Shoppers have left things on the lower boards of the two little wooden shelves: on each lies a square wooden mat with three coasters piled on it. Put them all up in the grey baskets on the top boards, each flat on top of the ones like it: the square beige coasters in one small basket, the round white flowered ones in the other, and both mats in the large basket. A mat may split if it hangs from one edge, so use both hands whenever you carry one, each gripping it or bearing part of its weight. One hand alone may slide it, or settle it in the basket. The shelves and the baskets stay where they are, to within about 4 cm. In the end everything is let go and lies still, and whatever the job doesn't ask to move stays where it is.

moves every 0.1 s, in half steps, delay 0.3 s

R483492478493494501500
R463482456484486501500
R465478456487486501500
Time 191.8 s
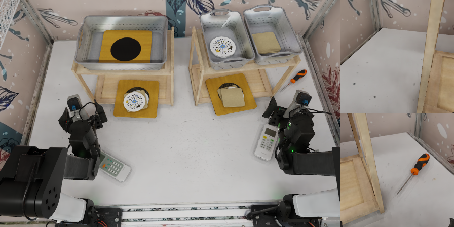C564 R599677349527526593596503471094 L421675346465521591594505535093

R451486458479482500500
R439520456462478499500
R445524463465482500500
R440510479467482500500
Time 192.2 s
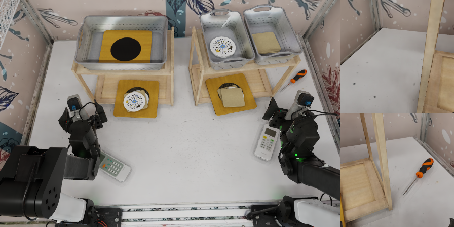C564 R595670345522526594597504476094 L421675346465521591594505535093

R432512491466480501500
R445506496473484500500
R442500501474484502500
R435506502472484501500
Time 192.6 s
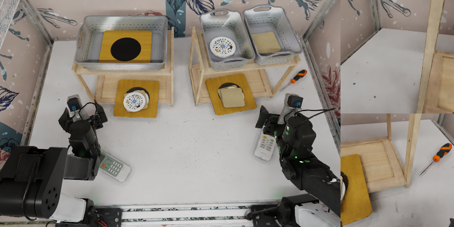C564 R585673340511541591599500488094 L421675346465521591594505535093

R439502504476484503500
R439504507481488503500
R447510507484492503500
R444512510486492502500
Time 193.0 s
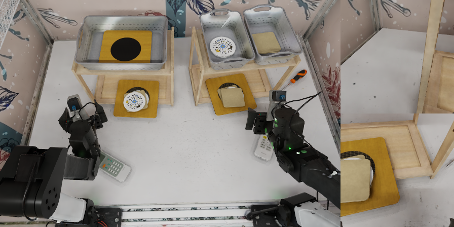C564 R574674340501553585600498500094 L421675346465521591594505535093

R454502512491496502500
R465494515
R474494516
R481494515503506503500
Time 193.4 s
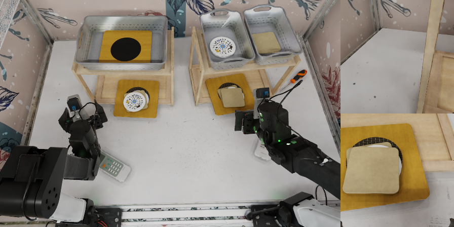C564 R565678341495562578600498508094 L421675346465521591594505535093

R486490518506506503500
R486482521508506503500
R485478525511506503500
R482478525511506503500
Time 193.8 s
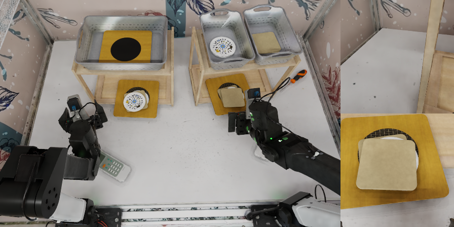C564 R560681340493566575599499510094 L421675346465521591594505535093

R485478525511506503500
R490474522511506503500
R495470521511508503500
R498470521511508503500
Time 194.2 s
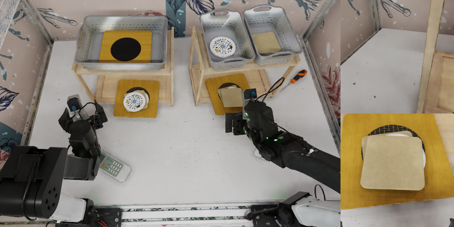C564 R558683341493566574599499511094 L421675346465521591594505535093

R498470521511506503500
R498472518511506503500
R498474518510506502500
R498474518510506502500
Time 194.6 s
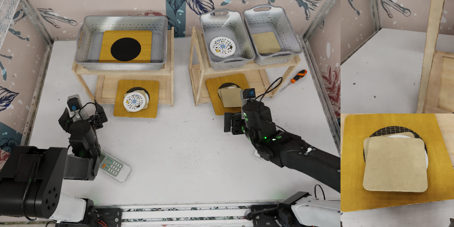C564 R557683341493566575599499510094 L421675346465521591594505535093

R498474518510506502500
R498474518510506502500
R498474518508506503500
R498474518508506503500
R498478515508504503500
R499486511507504502500
R500486508507504502500
R500488508506504500500
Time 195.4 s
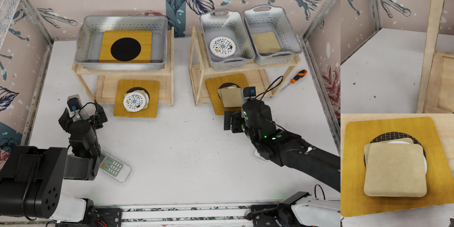C564 R557681342493565576600499509094 L421675346465521591594505535093

R501490507
R501490507
R501490507
R501490507
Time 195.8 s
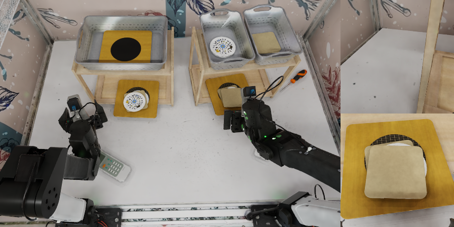C564 R557681343493564577600500509094 L421675346465521591594505535093

R501490507
R498490507
R498490507
R498492504
R498492504
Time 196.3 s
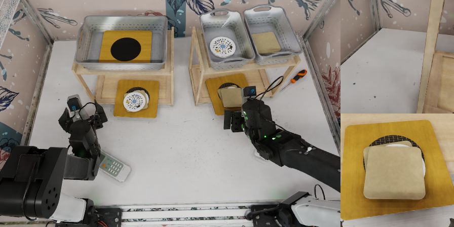C564 R557680343494563577600499508094 L421675346465521591594505535093

R498494504
R498494504
R496502528
R493510549
R491514565
R493510563
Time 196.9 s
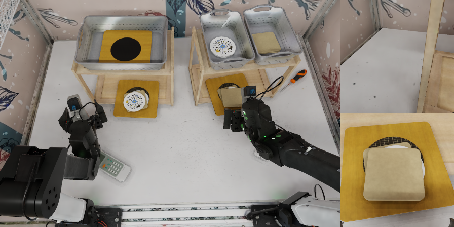C564 R557680343495563577600499507094 L421675346465521591594505535093

R492500553504494504500
R488500543504494504500
R488504535504492504500
R489508529503492503500
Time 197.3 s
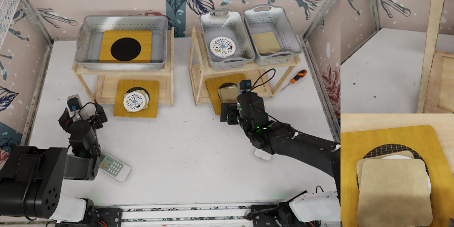C564 R556684351497564577600498505094 L421675346465521591594505535093

R492508524501494501500
R493504522501494501500
R493504519503494503500
R495508515
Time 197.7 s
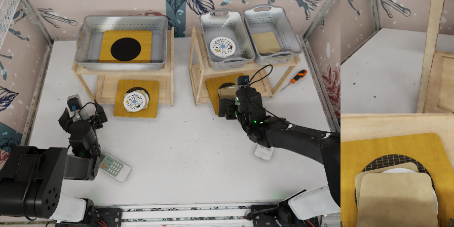C564 R556686356496563577600499506094 L421675346465521591594505535093

R495512512
R495508510
R495504507
R497498506
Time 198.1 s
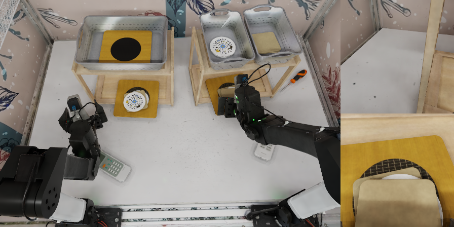C564 R555687359496563578600500506094 L421675346465521591594505535093

R498498504
hold
hold
hold
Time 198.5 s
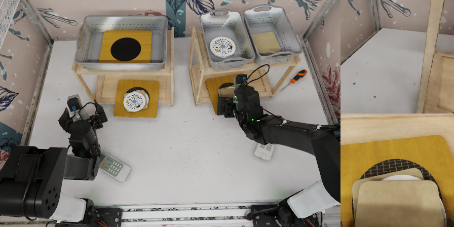C564 R555688359495562578600500506094 L421675346465521591594505535093

hold
hold
hold
hold
hold
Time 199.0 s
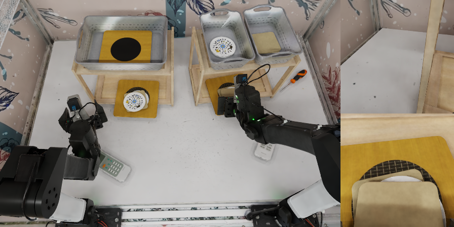C564 R555688359494562578600500507094 L421675346465521591594505535093

hold
hold
hold
R500500500500502500495
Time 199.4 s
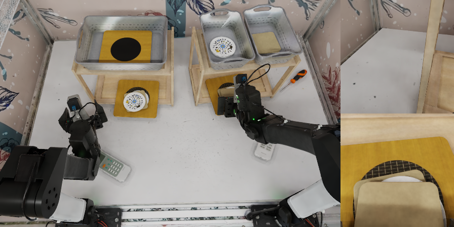C564 R555688360493562578600500508094 L421675346465521591594505535093

R500500500500502500495
R500500500500500500494
R500500500500500500494
R500500500500500500494
R500500500500502500494
R500500500500502500494
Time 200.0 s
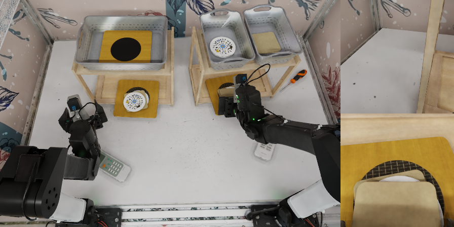C564 R555688360493562578600500509087 L421675346465521591594505535093

R500500500500502500494
R500500500499500499494
R500500500499500499495
R500500500499500499495
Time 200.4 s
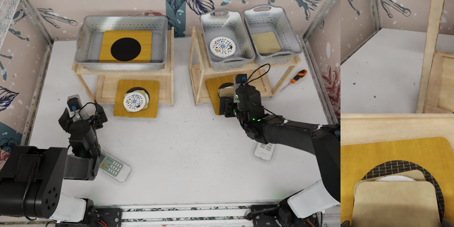C564 R555688360493562578600500509080 L421675346465521591594505535093

R500502500500502500507
hold
hold
hold
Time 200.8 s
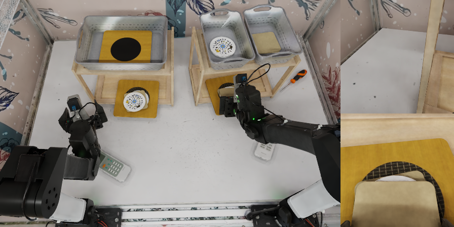C564 R555688360493562578600501509080 L421675346465521591594505535093

hold
R503488500
R503474500
R504468480
R506464462
R512454435
R511458414
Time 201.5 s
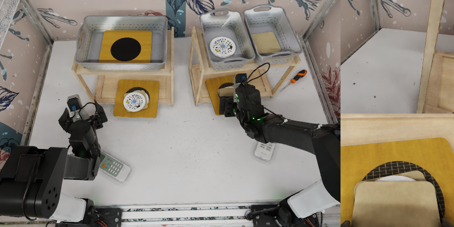C564 R555688360493563577600500509080 L421675346465521591594505535093

R514476428
R519466426496504496500
R525454421496504496500
R538424423496502496500
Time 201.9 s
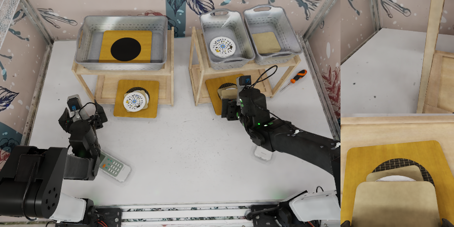C564 R554680352492561579600502509080 L421675346465521591594505535093

R548404440499500496500
R557398462497498494500
R556392476497496494500
R552388480497490494500
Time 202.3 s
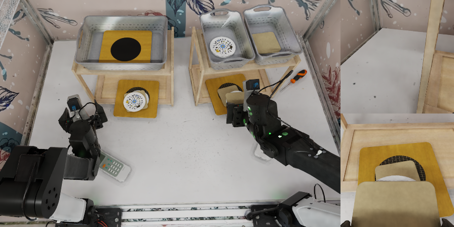C564 R556668343490559581599502510080 L421675346465521591594505535093

R546388477496486496500
R544390480496484496500
R539388484496482496500
R534392502497482497500
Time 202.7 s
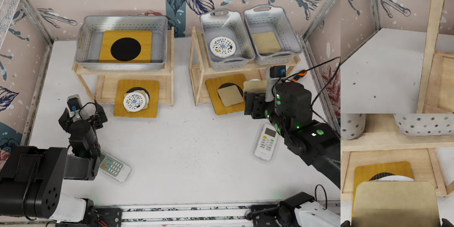C564 R566648343492555583600502508080 L421675346465521591594505535093

R530398519494482497500
R522418545492484497500
R517430560490484498500
R504462537492486500500
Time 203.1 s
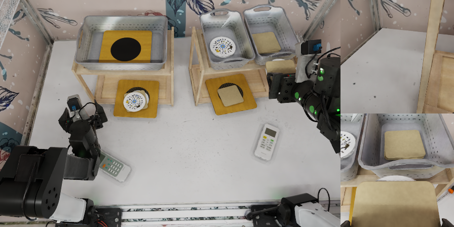C564 R575626345491552585600501510080 L421675346465521591594505535093

R495488507493488501500
R487504482494490500500
R490502482497492500500
R492496485500494500500
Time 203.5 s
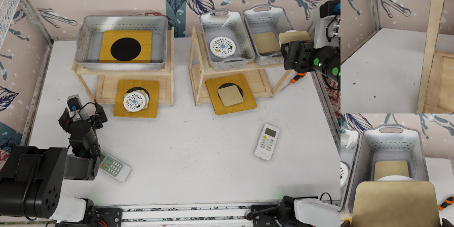C564 R580614356490554584599500512080 L421675346465521591594505535093

R494494487
R492494485
R492494485500494500500
R494494487
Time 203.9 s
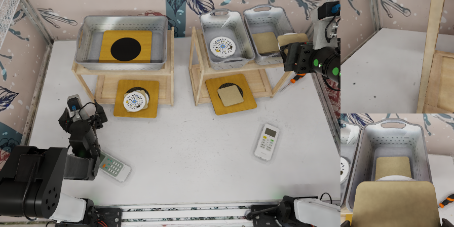C564 R579615355489555582599500513080 L421675346465521591594505535093

R494494487
R494492487
R492492488
R492492488
R493492490
R495490488
R495492488
R492492488
R492490488
R492490488
R495490488
R493490490
R493490490
R492490488
R493490490
R493490490
R483510467
R473528446
R468544426
R476524441
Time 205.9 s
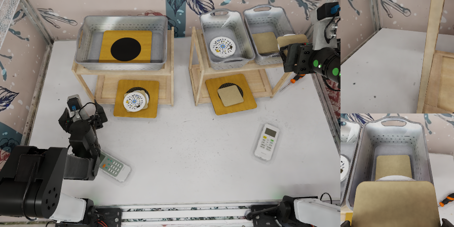C564 R579616355488556582599500514080 L421675346465521591594505535093

R481524458508504503500
R479538471507506502500
R472562466504506502500
R483542475504506502500
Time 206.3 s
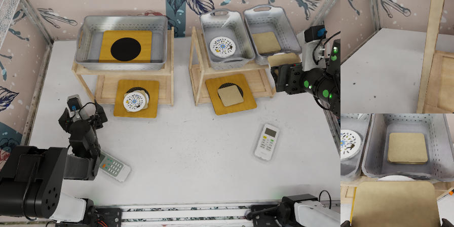C564 R574624345486559580598500518080 L421675346465521591594505535093

R487538485507510502500
R486540496510510502500
R476562495507510502500
R485546498506508503500
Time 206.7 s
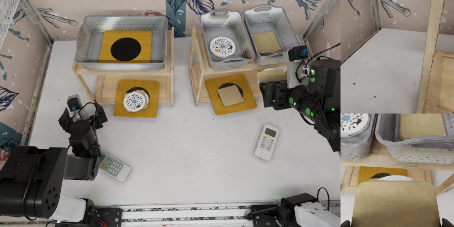C564 R570634341486561578598500518080 L421675346465521591594505535093

R486540502507510505500
R484542506510512505500
R477566502506510503500
R484554501504510502500
